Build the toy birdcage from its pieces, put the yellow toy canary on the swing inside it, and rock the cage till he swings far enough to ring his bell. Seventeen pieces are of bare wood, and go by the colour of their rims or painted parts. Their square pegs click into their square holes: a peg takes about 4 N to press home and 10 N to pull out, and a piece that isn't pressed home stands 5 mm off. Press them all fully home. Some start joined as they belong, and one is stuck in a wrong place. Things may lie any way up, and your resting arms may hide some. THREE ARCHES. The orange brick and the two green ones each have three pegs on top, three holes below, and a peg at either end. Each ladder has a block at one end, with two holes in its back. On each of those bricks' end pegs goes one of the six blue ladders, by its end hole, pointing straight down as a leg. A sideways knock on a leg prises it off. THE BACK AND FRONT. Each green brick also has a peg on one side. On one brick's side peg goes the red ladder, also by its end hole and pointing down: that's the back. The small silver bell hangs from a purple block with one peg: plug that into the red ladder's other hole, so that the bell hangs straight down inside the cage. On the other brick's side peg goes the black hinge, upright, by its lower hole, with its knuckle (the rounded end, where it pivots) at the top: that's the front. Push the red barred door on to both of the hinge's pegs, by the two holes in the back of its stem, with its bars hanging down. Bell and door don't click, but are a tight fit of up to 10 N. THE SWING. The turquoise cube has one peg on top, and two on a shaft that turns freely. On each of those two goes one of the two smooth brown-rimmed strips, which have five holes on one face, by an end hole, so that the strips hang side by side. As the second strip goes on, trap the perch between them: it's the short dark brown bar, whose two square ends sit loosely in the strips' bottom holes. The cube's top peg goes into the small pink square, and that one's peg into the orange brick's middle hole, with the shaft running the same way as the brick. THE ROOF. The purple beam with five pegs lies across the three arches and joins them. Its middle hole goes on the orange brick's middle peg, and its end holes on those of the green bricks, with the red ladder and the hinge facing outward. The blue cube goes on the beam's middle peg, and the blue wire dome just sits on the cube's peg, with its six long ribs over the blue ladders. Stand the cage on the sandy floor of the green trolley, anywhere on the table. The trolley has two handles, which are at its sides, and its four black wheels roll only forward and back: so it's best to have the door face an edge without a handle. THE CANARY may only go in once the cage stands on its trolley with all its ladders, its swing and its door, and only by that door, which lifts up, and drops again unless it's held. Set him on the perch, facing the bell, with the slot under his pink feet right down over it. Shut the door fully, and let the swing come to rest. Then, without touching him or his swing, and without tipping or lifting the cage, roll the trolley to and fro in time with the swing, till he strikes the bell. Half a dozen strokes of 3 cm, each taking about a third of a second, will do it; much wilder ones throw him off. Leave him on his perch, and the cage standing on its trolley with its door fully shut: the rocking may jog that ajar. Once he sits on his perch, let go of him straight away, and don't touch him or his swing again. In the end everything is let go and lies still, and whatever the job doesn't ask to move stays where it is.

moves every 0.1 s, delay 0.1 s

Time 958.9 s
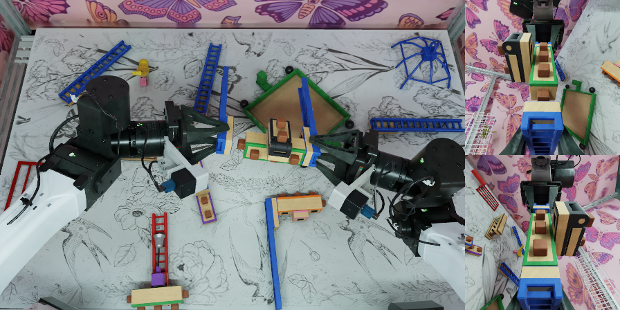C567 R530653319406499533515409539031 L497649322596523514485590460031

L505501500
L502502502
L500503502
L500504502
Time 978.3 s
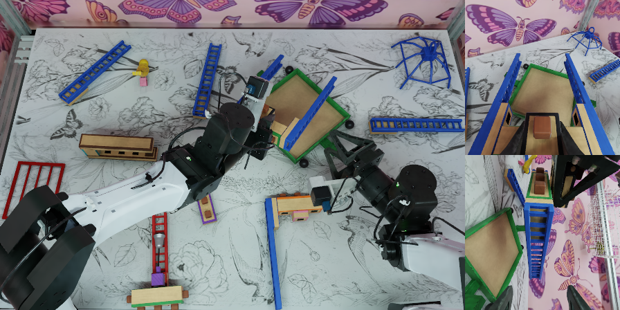C567 R550682336447516583499402518054 L516677349552546572584489447031

R565507494504520482500
R565507491502521483500 L503499485499502497490
R565506490501521484500 L505498470499505493490
R565505491500522489500 L505498452499508488490
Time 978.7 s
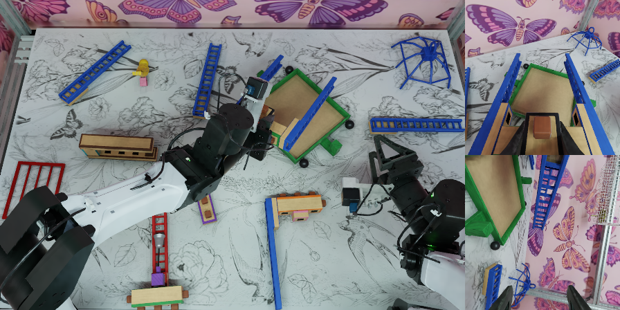C567 R572683334471519594487402516054 L515678348552546572584489446031

R566504492499522493500 L511495439499511484490
R566502493499522499500 L514494433498513481490
R566497495501522503500 L514493433498514480490
R566494498503521509500 L514494435498515480490
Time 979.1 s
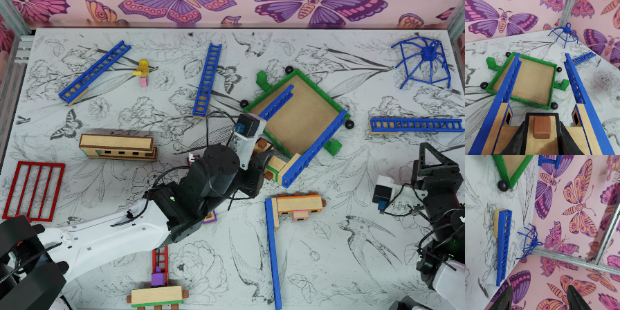C567 R595685330499522597486403522054 L515679328564541565576479438031

R566487501506521513500 L514496435499516482490
R564479505511518515500 L520498436501518485490
R559476506514516516500 L525499436503520487490
R549479505514512516500 L539502446507521492490
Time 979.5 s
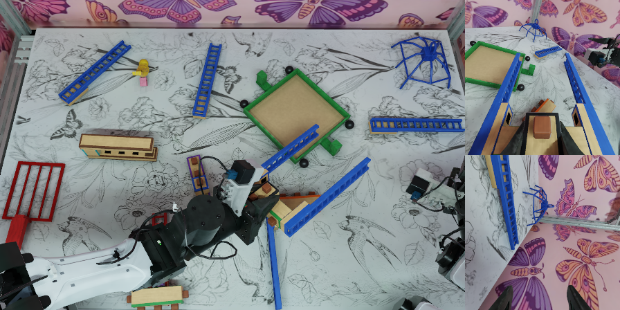C567 R617687327520524595505403523054 L518681306579532552560469427031

R540480505514509514500 L549506455511521496490
R524480505512504509500 L558516467515519501490
R511482506509501505500 L562522474517517505490
R502483506507498502500 L560521477519516504490
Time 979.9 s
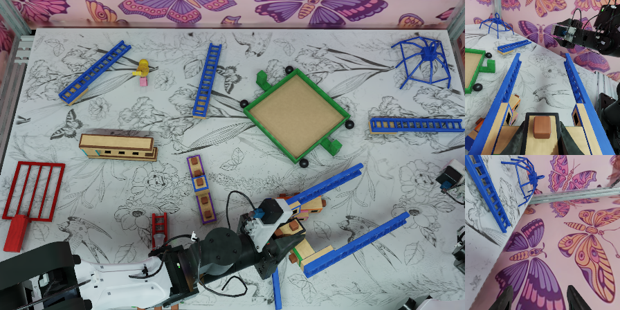C567 R629686327529520593520403514054 L532685291589527536543475413031

R501485506506498500500 L556521477519515504490
R501485506505498499500 L545522478517512503490
R501486505505498499500 L536524480514510503490
R501489504504498499500 L524525486510507502490
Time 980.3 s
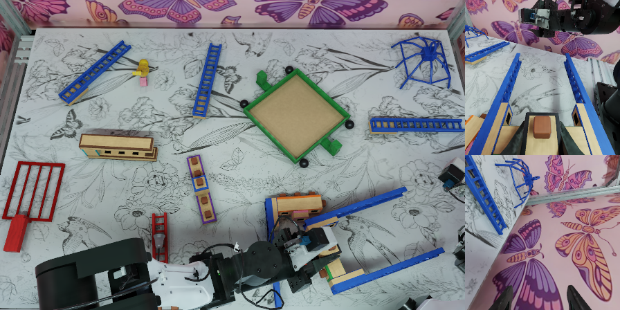C567 R629685328529518594522403512054 L547692284593526527530491405031

R500493502 L518526491508505502490
R500497501 L512526495505503501490
L509526496503502500490
L507519496
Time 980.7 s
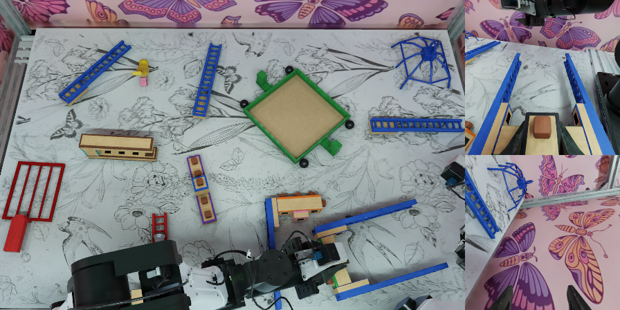C567 R629682329527514595521403509054 L551699282593526524526498403031

L506512497
L506506497
L506505497
L505507497
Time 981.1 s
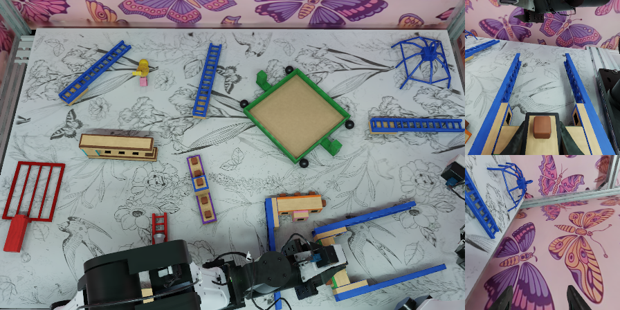C567 R629682328527514595521403509054 L552701282594525524525499403031

L505508497
L504509497
L502507497
L501504499
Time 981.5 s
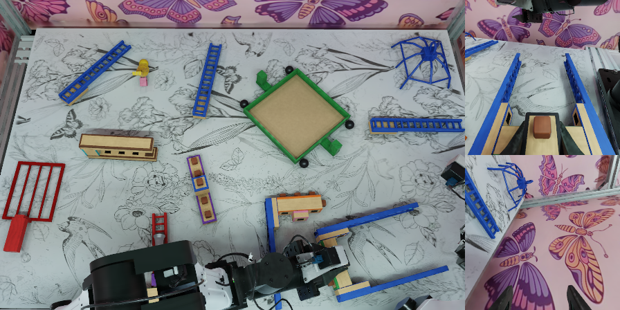C567 R629682328527514595521403509054 L553702281594525524525499403031

hold
hold
hold
hold
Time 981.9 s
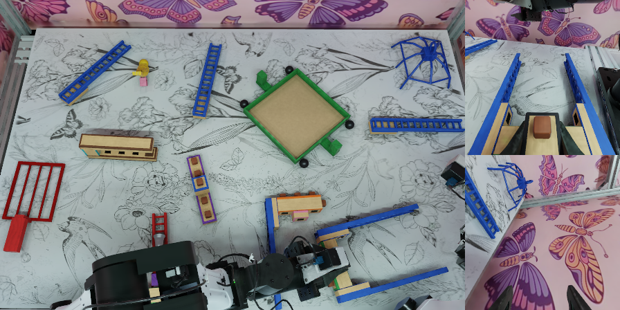C567 R629682328527514595521403509054 L553703281594525524525499403031

hold
L499504500
L499507500
L499509501
L499509501
L499508502
L500503502
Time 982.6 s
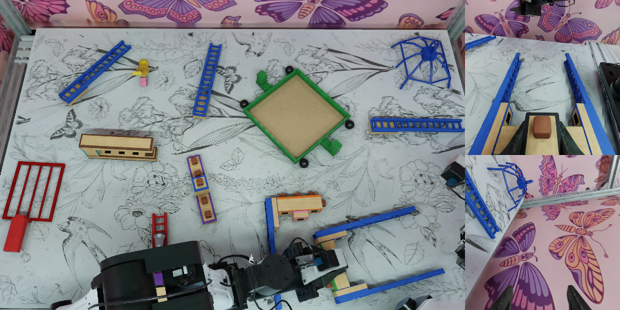C567 R629682328527514595521403509054 L553706281594526523524499403031

L500502502
L499502502
L499502502
L499502502
L499502501
L499502501
L499502500
L499502500
L499502499
L499502500
L499502500
L499502500
L499502499
L499502499
L499502499500500501524
L499502500500500501524
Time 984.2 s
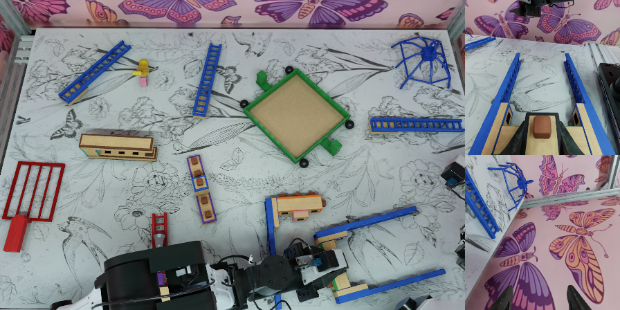C567 R629682328527515595521403509054 L553706281594525523524499403032

L499502500500500501522
L499504500
L499504500
L499504501
L498504501
L499504501
L499503500
L499503501
L499503501
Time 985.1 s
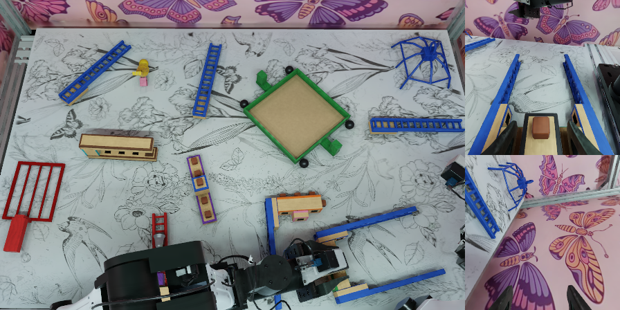C567 R629682328527515595521403509054 L553706280594524523524500403054

hold
hold
hold
hold
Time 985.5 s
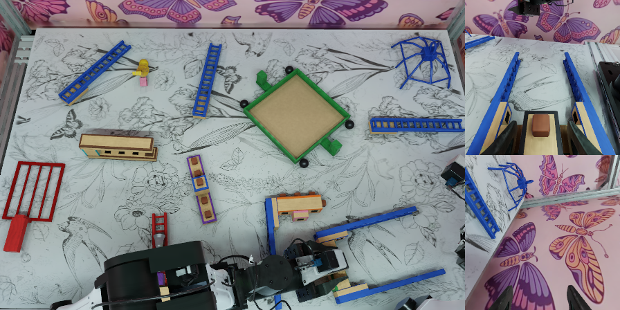C567 R629682328527515595521403509054 L553706280594525523524500403054

hold
R500511508495501509489 L495496498
R500522517490502517489 L490493497
R495534525483505528493 L484486498
R487545528478507537500 L481476499500501499500
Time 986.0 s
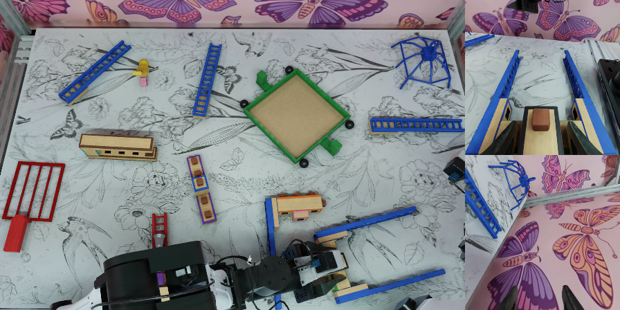C567 R631684332527520594527405513044 L551707280594527523523500403054

R478551524473510543500 L484467503501502497500
R473555519470513547500 L489461509502503496500
R465552513468517548500 L489457512503505496500
R458548508467520548500 L486456511504507497500
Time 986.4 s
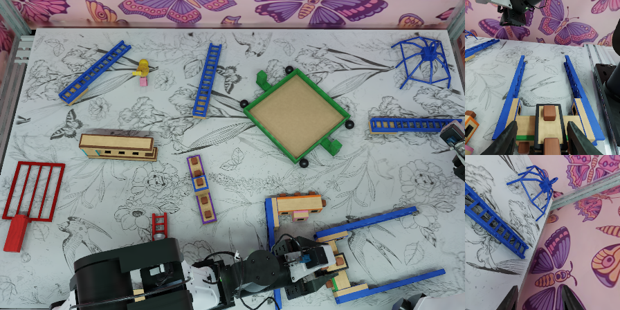C567 R625693344520547586559424528044 L547699282594525522523500403054

R451540503467524546500 L477448512505509497500
R447534499467528544500 L471441513507511496500
R444527495467532541500 L463449522507508499500
R443522492467536539500 L459461530506504502500
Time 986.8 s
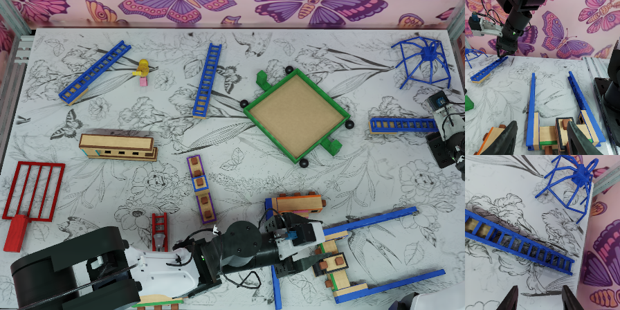C567 R611700351508574567588463530044 L540683290596519520519505402054

R441516489468540535500 L455483537504499508500
R440511487469543532500 L453497540502496511500
R439507484469546528500 L450506540500493513500
R439503482469548524500 L449509539499492513500
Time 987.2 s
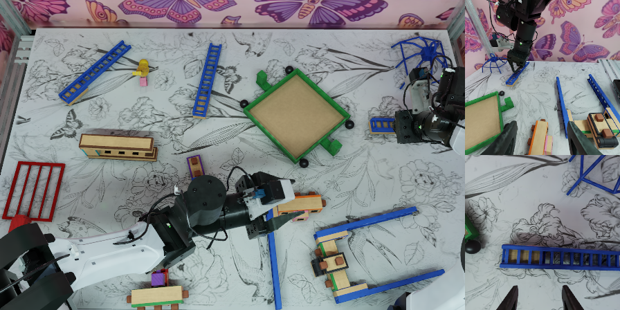C567 R593701355499589545600499504044 L526673306594521527525511404054

R439500477469550518500 L447509537498490512500
R439498472469552514500 L445509536497489512500
R442496465469553508500 L443509534496488511500
R445494460470553503500 L441508532496487511500
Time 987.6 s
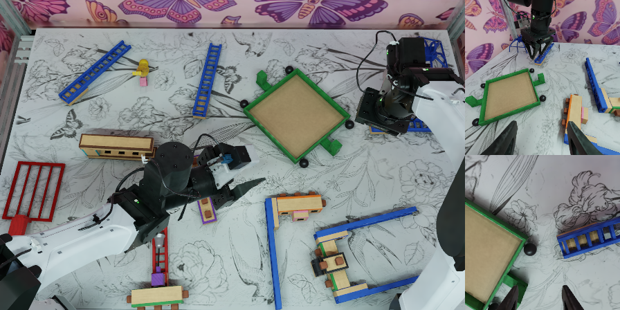C567 R571699355494597524591515462044 L509677322585533540538513408054

R463507462475543499500 L440507529496487511500
R479520466480533497500 L439506526496487510500
R496522473486522496500 L438505523495486510500
R504516481490514496500 L437503521495486510500
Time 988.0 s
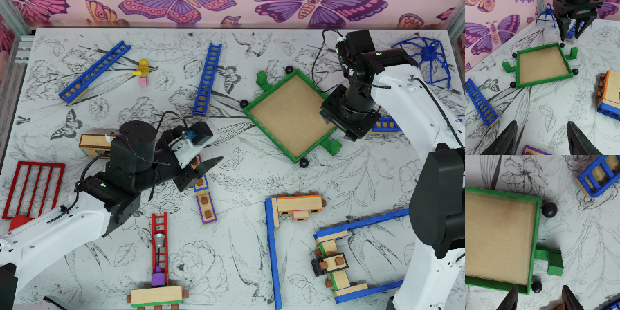C567 R557699350497600508572508431044 L488682334572546553553514416054

R505509485493508496500 L436502516494486510500
R505507487494505497500 L433503513494485510500
R504507487494503497500 L431505507492484510500
R504507487494502497500 L430506504491484510500
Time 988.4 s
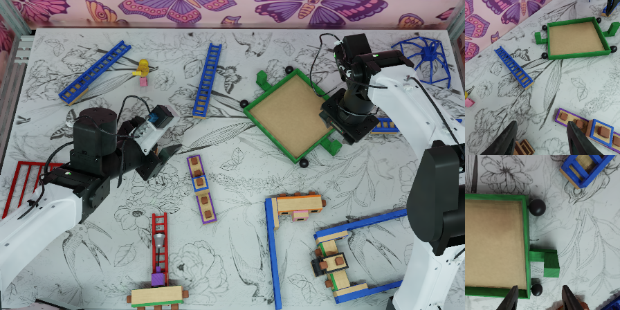C567 R557700349498600505565505424044 L466685341556557560566514426054

R504507488495501497500 L430505498491484509500
R502506491496501498500 L430505494490484509500
R501503495 L431505486489484508500
L432505481488484508500
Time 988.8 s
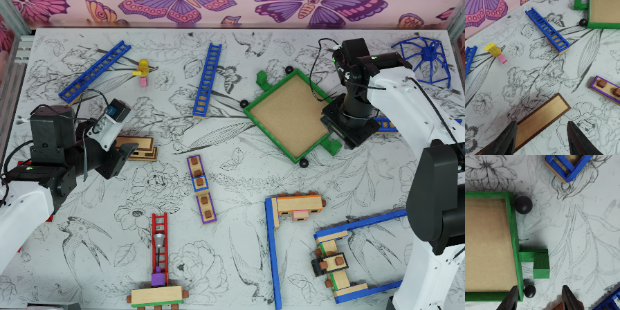C567 R558702346500600501564500423044 L442690342538568563578513439054

L434504474487484507500
L436504468486484507500
L439503462485484506500
L442503457485484505500
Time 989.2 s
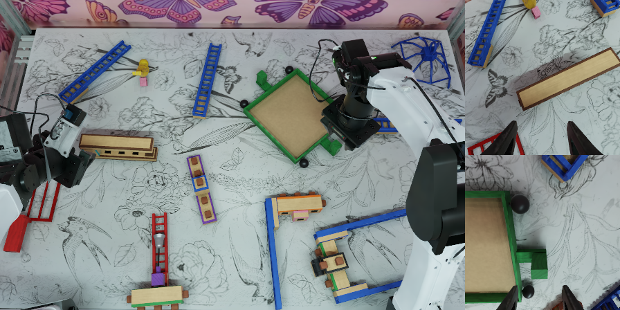C567 R559702346501600500564500423044 L419693335520579558588512454054

L447502450484484503500
L451501445483484502500
L457499439482484500500
L463499435482484498500
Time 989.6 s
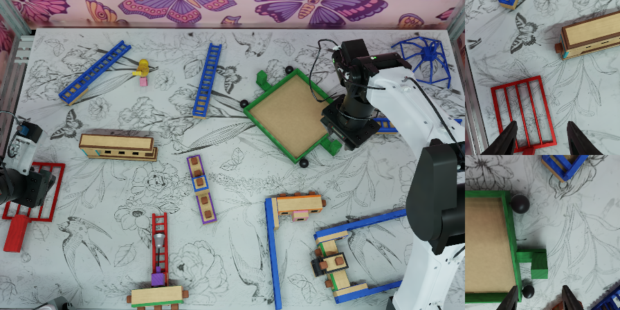C567 R558702346501600500564500423044 L400695322506588547596509472054

L472498430481484496500
L479498427481484494500
L491506446485489494500
L500515465490494495500
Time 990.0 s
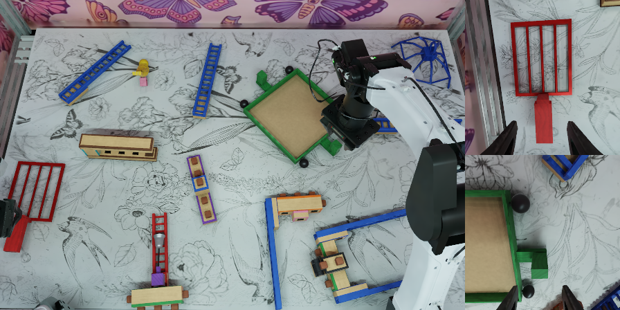C567 R558702346501600500564500423044 L387696302500595532600503491054

L507514483494499496500
L509511490496500497500
L506505494497500498500
L504503496
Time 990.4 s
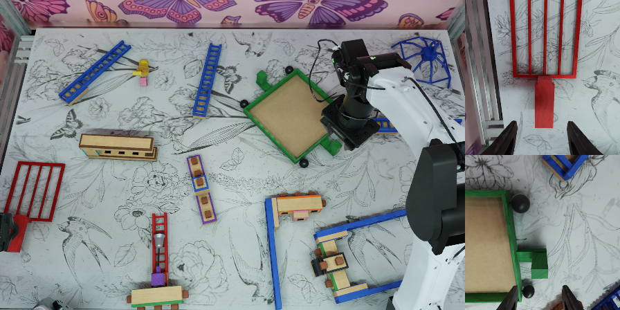C567 R558702346501600500564500423044 L386699297501596527600500494054

L504503496
L505503496
L505502496
L504502496
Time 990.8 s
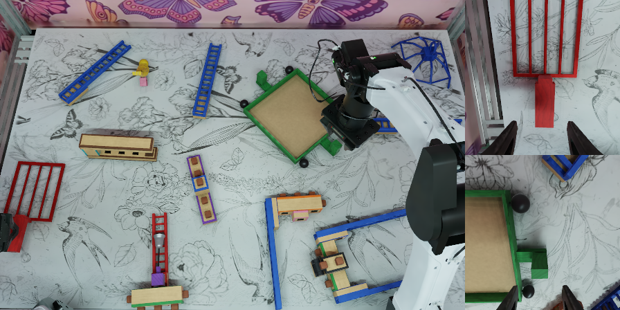C567 R558702346501600500564500423044 L386699296501597526600500494054

L503501497
L503500498
L502500499
hold
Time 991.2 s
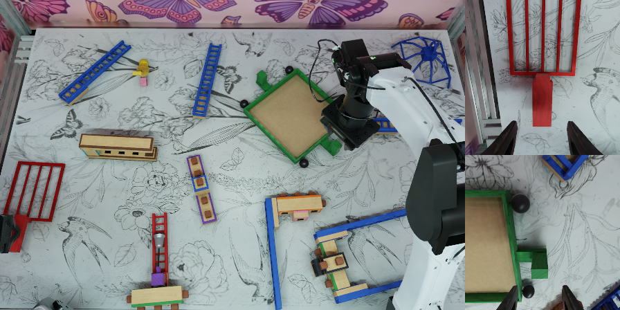C567 R558702346501600500564500423044 L387700296502597525600499494054

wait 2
R499505501 L499504502
R499511501501499501500 L499508504502500500500
R499516501 L498512505
R500521498 L497513507
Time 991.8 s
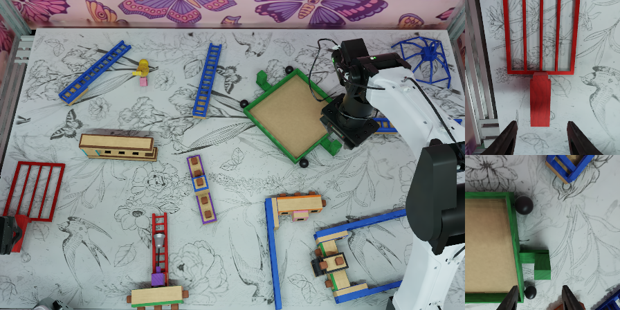C567 R558703347500600502564501423044 L388701295503597524600498494054

R501524497 L497513510
R501525497 L496512511
R501521497 L497509510
R501519497 L497508509
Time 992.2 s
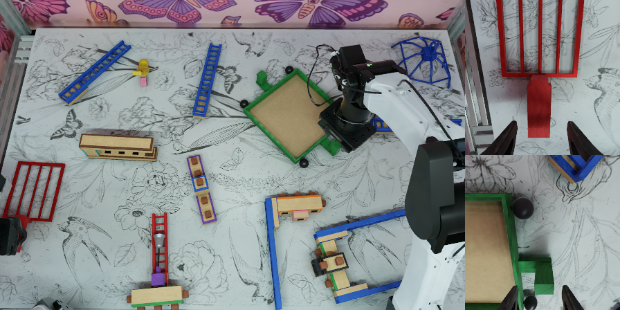C567 R558707347500600503564502423044 L388705296504597524600498494054

R502517497 L497507509
R502519496 L498508509
R502518494497499500500 L498506508
R502515494497500500500 L498506507501501501500
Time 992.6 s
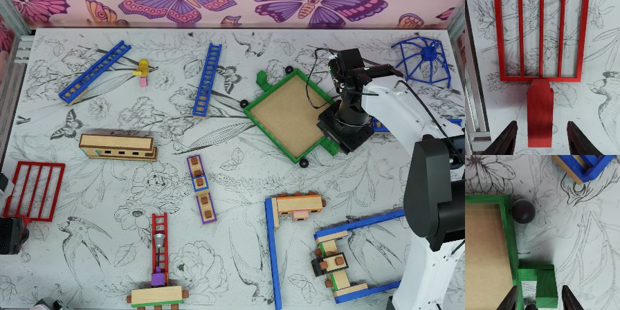C567 R558710347500600503564502423044 L388707297503597525600498495054

R502511494497500500500 L498507507
R502509494497499500500 L499509507
R503509494497499500500 L498508506
R502509494497500500500 L497504506
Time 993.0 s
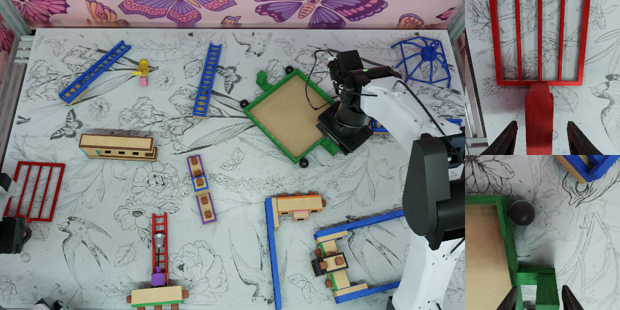C567 R558711348500600503564502423044 L388709297504597525600498494054

R502508494497500500500 L497502506
R502505496 L497501505
R501502498 L498501504
L498501504
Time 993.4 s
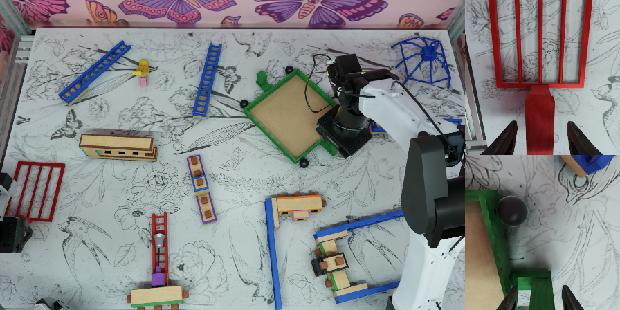C567 R558713346500600501564500423044 L388710298503597525600498494054

L499501503
L499501502
hold
hold
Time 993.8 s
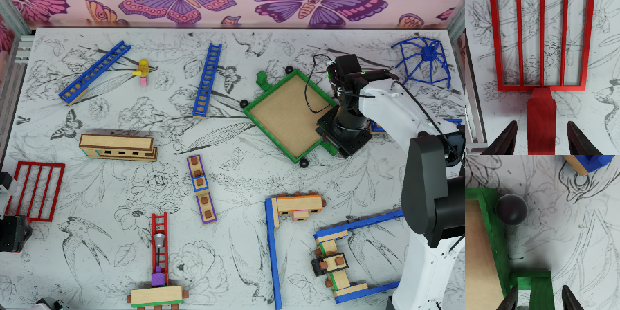C567 R558713346500600501564500423044 L387710299503597526600499494054

hold
hold
R501500500500500500460 L500500500500500500460
R500500500500500500460 L500500500500500500460
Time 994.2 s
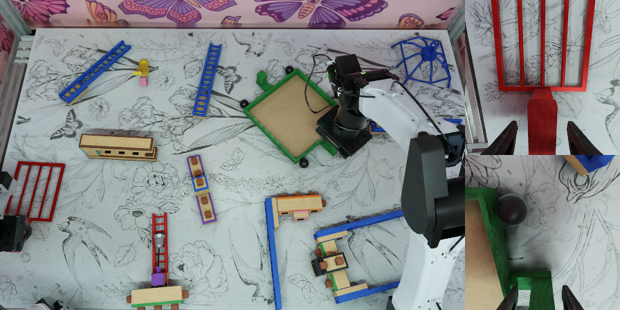C567 R558713346500600500564500423033 L387710299502597526600499494045

R500500500500500500478 L500500500500500500464
R500500500500500500481 L500500500500500500473
R500500500500500500481 L500500500500500500473
R500500500500500500481 L500500500500500500473
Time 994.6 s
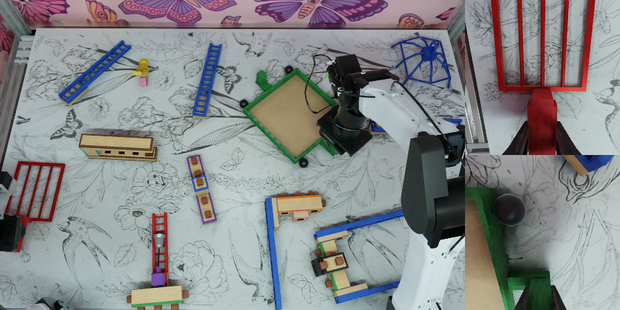C567 R558713346500600500564500424020 L387710299502597526600499494028

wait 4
R500496500
R500492500
R500488499
R500484499
R500484499
R500485499
R500486500
R500486500
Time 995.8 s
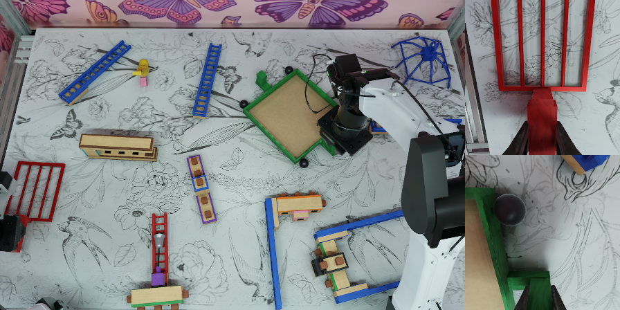C567 R558713345500600500564499424020 L387710299502597526600499494028

R500486500
R500486501
R500487501
R500489502
R499491504
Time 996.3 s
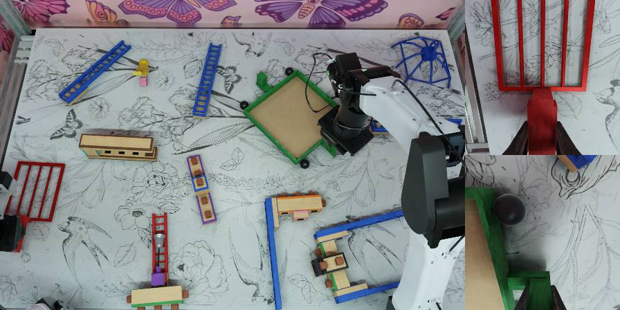C567 R558711344501600497565497424020 L387710299502597526600499494028

R499493506503500501490
R498495508504500501490
R498497508504500501490
R498498507503500501490
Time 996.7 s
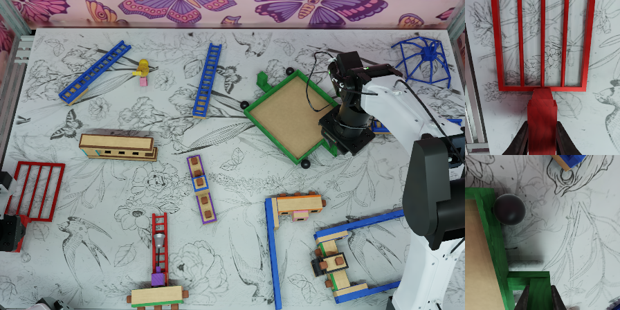C567 R558710344501600497565497424020 L387710299502597526600499494028

R499499505
R499500504
R499501503
R499501502
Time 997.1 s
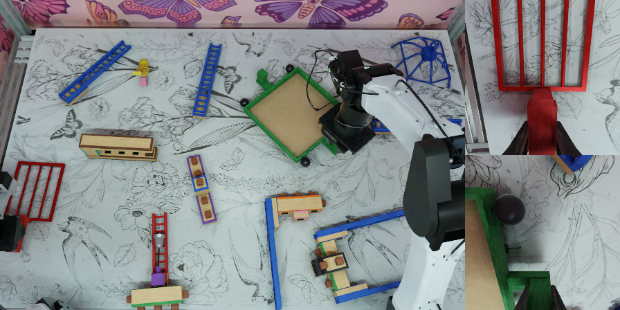C567 R558709345500600499565499424020 L387710299502597526600499494028

hold
hold
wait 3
R501493502500496499490 L500497500
R501484505500491499490 L500494500
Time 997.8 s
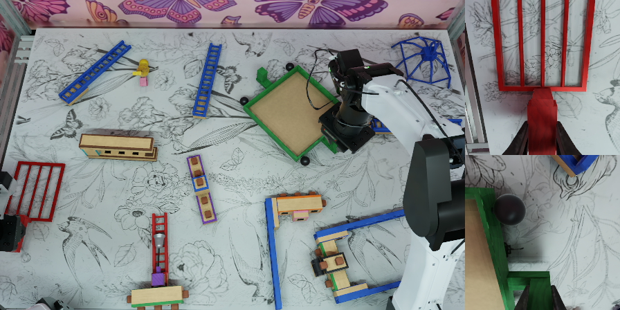C567 R558709345500600500565500424020 L387710299502597526600499494028

R504483513499479500490 L500488499
R506488517498468499490 L500482499
R509498517496459498490 L499476500
R511510513493453497490 L498473501
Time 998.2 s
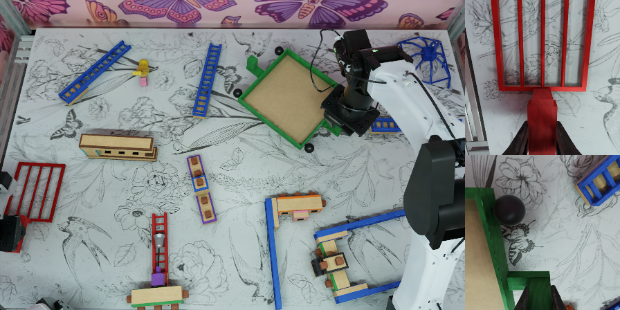C567 R558700353499600507578505437020 L388709298503597524600498494028

R511518509492451496490 L497477503
R511518508492450496490 L497482504503500502490
R508528503493463497490 L497486503503500502490
R504539498493476498490 L496487504503500502490
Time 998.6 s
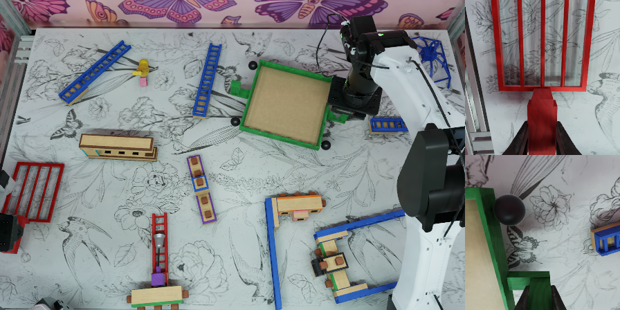C567 R561700360500600506597502476020 L388706297504597523600497494028

R502537492493487498490 L495487505503500502490
R501532491493493499490 L495488506503500503490
R501525491494496499490 L495489506503500503490
R501521492494498499490 L497492504503500502490
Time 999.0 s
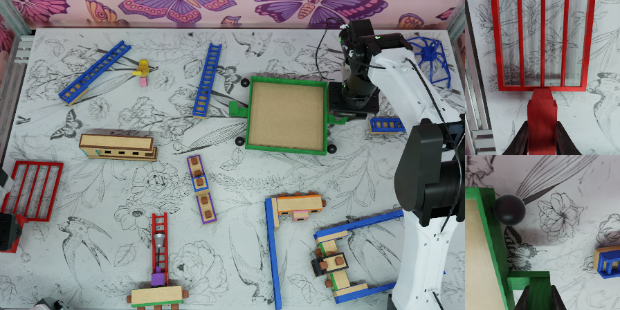C567 R562705361500600505600500490020 L388705298503597524600498494028

R501520491494499499490 L499497502
R501520489493499499490
R501519490494499500490
R501513492495499500490
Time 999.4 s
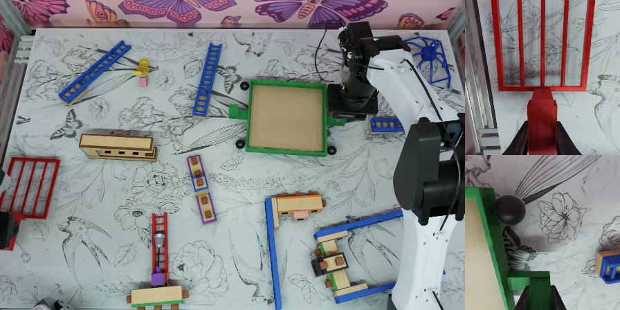C567 R562708360500600503600500492020 L387703298502597525600500494028

R500506496
hold
R500498500
R500498501
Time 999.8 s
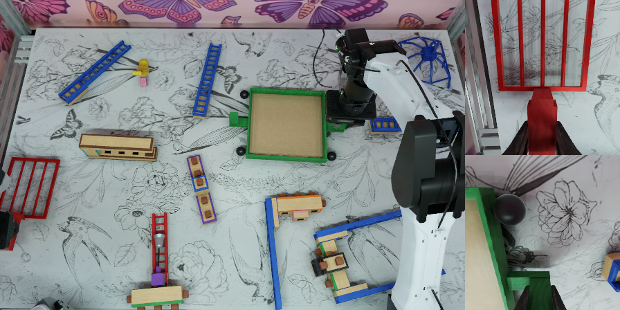C567 R562711359501600500600499492020 L387703298502597525600500494028

R499498501
R499498501
R499498501
R499498501
R499498501
R499498501
R500498501
R500498501
R500498501
R500498501
R500498501
R500501501
R500504501501500501490
R501507501502500502490
R501507500
R501509498
R500507498
